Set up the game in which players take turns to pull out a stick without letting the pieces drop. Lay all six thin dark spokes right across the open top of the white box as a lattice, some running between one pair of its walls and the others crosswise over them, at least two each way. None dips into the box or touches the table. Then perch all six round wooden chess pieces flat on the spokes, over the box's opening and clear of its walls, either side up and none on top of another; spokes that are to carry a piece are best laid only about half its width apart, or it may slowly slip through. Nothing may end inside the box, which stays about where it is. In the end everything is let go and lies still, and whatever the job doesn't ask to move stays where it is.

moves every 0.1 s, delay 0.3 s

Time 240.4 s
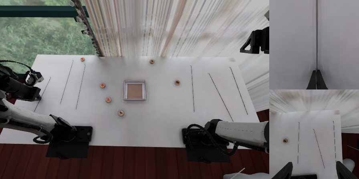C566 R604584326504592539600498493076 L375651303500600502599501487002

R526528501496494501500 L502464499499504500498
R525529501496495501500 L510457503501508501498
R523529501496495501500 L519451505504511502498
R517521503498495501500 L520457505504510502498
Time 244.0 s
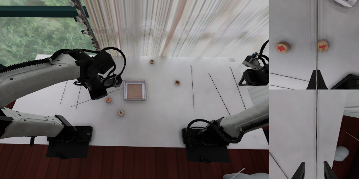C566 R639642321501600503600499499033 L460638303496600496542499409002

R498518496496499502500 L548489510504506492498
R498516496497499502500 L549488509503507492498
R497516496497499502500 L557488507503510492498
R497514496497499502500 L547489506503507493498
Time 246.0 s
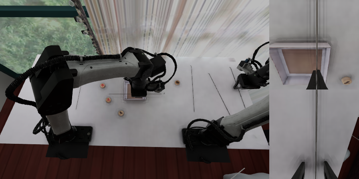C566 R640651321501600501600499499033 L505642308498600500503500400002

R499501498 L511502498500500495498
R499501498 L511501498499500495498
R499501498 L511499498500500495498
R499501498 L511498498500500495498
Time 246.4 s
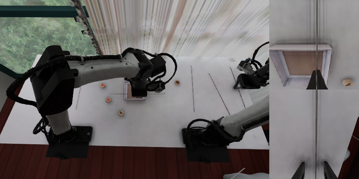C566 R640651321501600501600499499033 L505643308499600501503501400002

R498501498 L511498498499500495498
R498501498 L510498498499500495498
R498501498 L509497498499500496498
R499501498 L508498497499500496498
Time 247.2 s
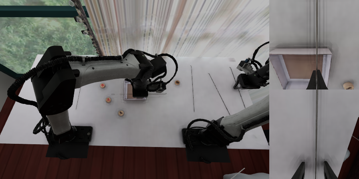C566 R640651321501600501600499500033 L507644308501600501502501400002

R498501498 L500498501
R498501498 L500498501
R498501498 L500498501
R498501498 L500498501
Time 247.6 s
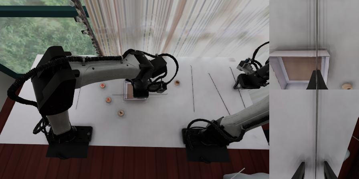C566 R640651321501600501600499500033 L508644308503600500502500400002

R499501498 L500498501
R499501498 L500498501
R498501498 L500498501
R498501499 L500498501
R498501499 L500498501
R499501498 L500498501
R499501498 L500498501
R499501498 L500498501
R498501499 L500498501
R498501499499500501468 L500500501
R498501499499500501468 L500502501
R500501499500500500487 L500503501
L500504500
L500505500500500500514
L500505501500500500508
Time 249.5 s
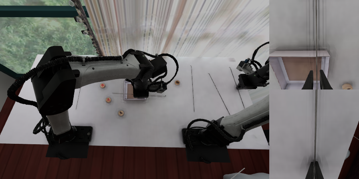C566 R639651320500600500600500500002 L508644308503600500502500400011

R490456503501492499499 L487469503500494500500
R481450504503488498499 L474466506500489500500
R482455504504490497499 L471474503499490501500
R475460505505489497499 L464483504499488502500
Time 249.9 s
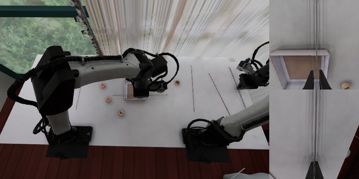C566 R638649319498600498600502502002 L509642308503600500502500400010

R468470504504488497499 L460494502498487503500
R458475503503486498499 L455500501497486504500
R452480501503485499499 L456498504498485503514
R453482500503486499499 L459495506499485501514
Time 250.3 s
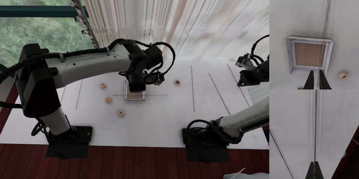C566 R632641321499600498599501513002 L503634311506600502513501401010

R455484500503486499499 L461495505500486501508
R467485500504490499499 L471496503500490501500
R467486500504491499499 L472498503500490501500
R465487500504491499499 L469499504500489501500
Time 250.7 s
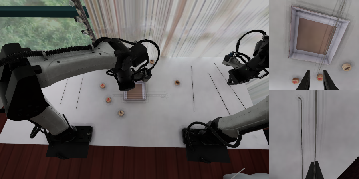C566 R618639321499600497595502530002 L490634313503600501528500404023

R458487501504489499499 L462499505500486501500
R467486502505492499499 L472497505501489500500
R468486502505493499499 L473497505501490500500
R465487502505493500499 L471498505501489500500
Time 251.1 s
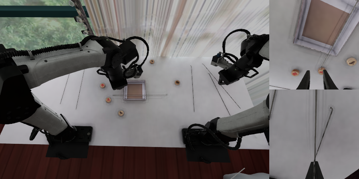C566 R606639321499600497590502544002 L481634314502600500539499408023

R458488501505491500499 L464499506500487500500
R466488501505494500499 L472498505501490500500
R468487501505495500499 L474498505501491500500
R466487503505494500499 L472500504500490500500
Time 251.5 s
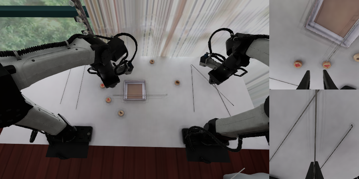C566 R594639322500600497583502556002 L472634316502600500550499414023

R459488502505492501499 L466500504500488501500
R467488502505494501499 L472499504500490500500
R468488502505495501499 L474499503501491500500
R465488503505495501499 L472499502500490500500
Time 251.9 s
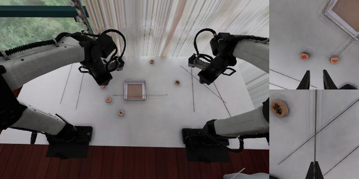C566 R583639322500600497575502567002 L463633319502600500560499420023

R458488504505492502499 L465500504500488501500
R466488505505494502499 L473499503500492500500
R467488508505495502499 L474500501500492501500
R463488511505494502499 L472500501500492501500
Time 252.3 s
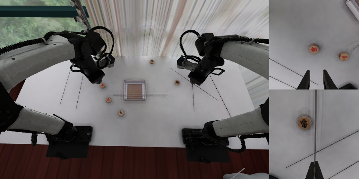C566 R571639322501600497566502575002 L454633321502600501570499429023

R455487512505492502499 L465500502500490501500
R464487510504494503499 L473499501500493501500
R465487510504495503499 L474500501500494501500
R463488509504494503499 L472500501499493501500
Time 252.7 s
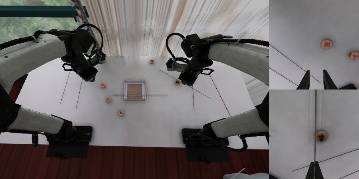C566 R560639321501600497556501583002 L445633324502600501579499439023

R454488509504491503499 L466500502499491501500
R462488506503493503499 L472500501499493501500
R464487507503494503499 L474500502499494501500
R462487506503493503499 L473500503499494501500
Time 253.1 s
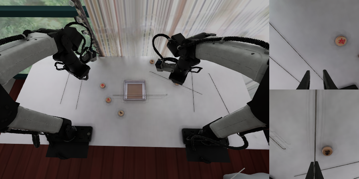C566 R549639323502600498546501589002 L437633325502600501586499449023

R455487507503491503499 L467500505499492501500
R463488504502493503499 L474500505499494501500
R464488504502493503499 L475500507499494501500
R463488504502492502499 L473502508499493501500
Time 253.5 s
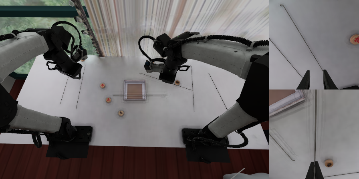C566 R537639324501600499534500594002 L427633326501600502592499460023

R455487505502490503499 L467502510498491501500
R463488503502491503499 L474502508498494501500
R465488502501491502499 L475508508499494501500
R464488502501489502499 L472515507499492501500
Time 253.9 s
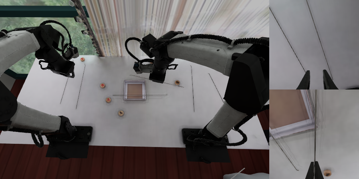C566 R525639325501600500524500597002 L419633328501600502596499471023

R461488504501489502499 L470518508499490501500
R462491501501488502499 L474524509499489501500
R466492499501489502499 L482526509500491501500
R474493500501491502499 L487525508501491501500
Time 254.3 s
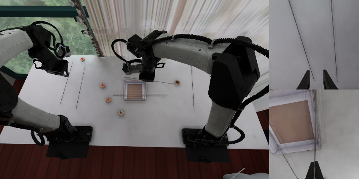C566 R515639325501600500515500599002 L412634329501600501598499480024

R480496501501494502499 L491526503500493501500
R484497501501496502499 L494526500499494501500
R486498502501497502499 L496525499498495501500
R488495502501498503499 L496520499498496501500
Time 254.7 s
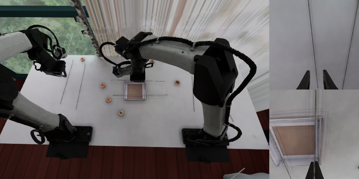C566 R504641325501600500502500600002 L405641332501600502600499491024

R489494503502498504499 L496518498498498501500
R490494503502499504499 L496517497
R490497503502499504499 L497518496
R490497504502500504499 L497517495
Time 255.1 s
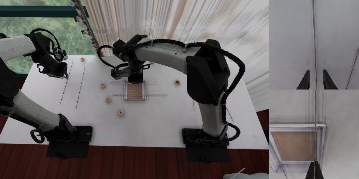C566 R502644325502600499499501600002 L405645333501600502600499495024

R490499504502500504499 L497516495
R490500504503500505499 L497516495
R490498504503500505499 L497515495
R491497503503500505499 L497513494
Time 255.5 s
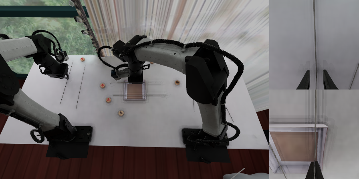C566 R502645325503600498499502600002 L405648333501600503600500495024

R491495503502500504499 L497511494
R491495503502500504499 L497510494
R491495503502500504499 L497510494497499501500
R491494503502500504499 L497510493497499501500
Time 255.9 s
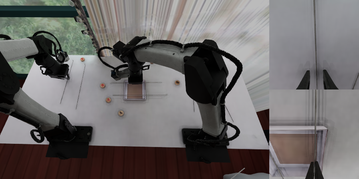C566 R502646325502600499499501600002 L405649333500600503600500495024

R492495502502500504499 L497509494
R493495502502500504499 L498505496
R495495502501500503499 L498502499
R497495501 L498502499
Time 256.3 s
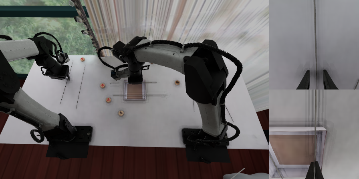C566 R501646325502600499499501600002 L405651332501600501600499496024

R498495500 L498502499
R498495500 L498501499
R498495500 L498502498
R499495500 L498501499
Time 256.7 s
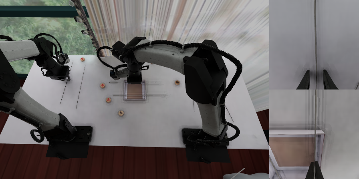C566 R500646326500600500498500600002 L405651332501600501600499496024

R499495500 L498502499
R499495501 L498501499
R499496501 L498502499
R499496501 L498501499
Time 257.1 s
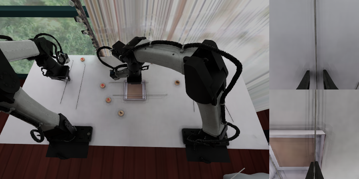C566 R500646325500600500498500600002 L405651332501600501600499496024

R499496501 L498502499
R499496501 L498502499
R499496501 L498502499
R500496500 L498501499
R501497500 L498501499
R501498500 L498502499
L498501499
L498501499
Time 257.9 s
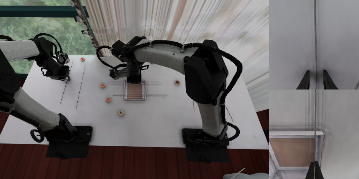C566 R499645326499600500498500600002 L405651332501600501600499496024

L498502499
R501502498 L498502499
R501502497 L498502499
R501503496 L498501499
R501504495 L498502499
R501504495 L498502499
R501504496 L498501499
R502505496 L498502499
R502505496 L498502499
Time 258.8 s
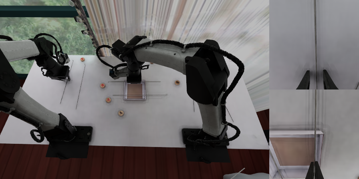C566 R499644326498600501498499600002 L405651332501600501600499496024

R502505496 L498502499
R502505498 L498502499
R501503500 L498501499
L498502498
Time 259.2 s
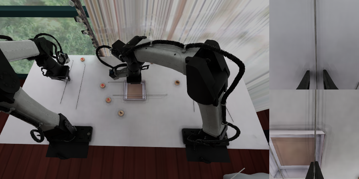C566 R499644325499600500498500600002 L405651332501600501600499496024

L498501499
L498501499
L498501499
L498502499
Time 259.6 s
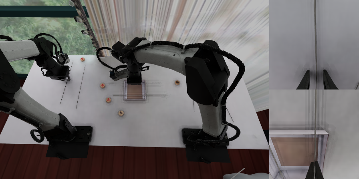C566 R500645324499600500498500600002 L405651332501600501600499496024

L498502499
R500501500500500500514 L498501499499500501476
R500502500500500500509 L498502499499500501476
R500502500500500500506 L499501499499500500492
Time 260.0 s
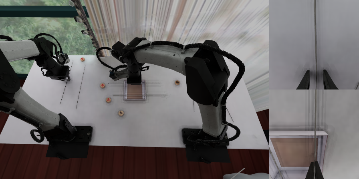C566 R500645325499600500498500600002 L405651332501600501600499496024

L500502498
R500485500 L500493498
R500469500 L500485498
R514464498500505500500 L501477498
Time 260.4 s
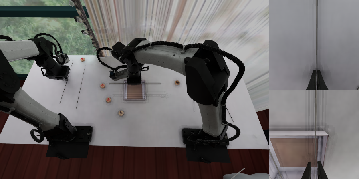C566 R500646325499600500498500600011 L404651332500600501600500497002

R528463496500510500500 L502469498
R533473493499510498500 L501469500
R543489491497513496500 L507465500
R547501491495514495500 L513462499
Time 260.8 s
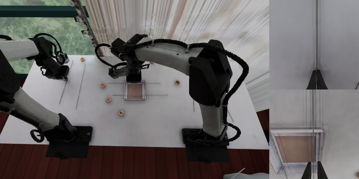C566 R499640325496600502500498600011 L404650331501600499600499497002

R552506489495516495500 L518458499503500501498
R537502495498512497500 L516462501504500501498
R533499498500513499513 L523468499504499501498
R534500498500513500513 L530473495503499500498
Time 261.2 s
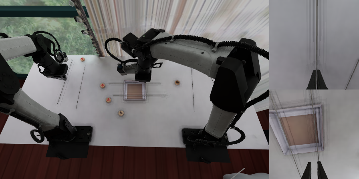C566 R512634322498600501512499599011 L405646330501600497600499497002

R543502497500515499508 L538474493503499500498
R533501499500512500500 L530478493
R531500500501512500500 L530483489
R533501499500513500500 L532487487501497500498
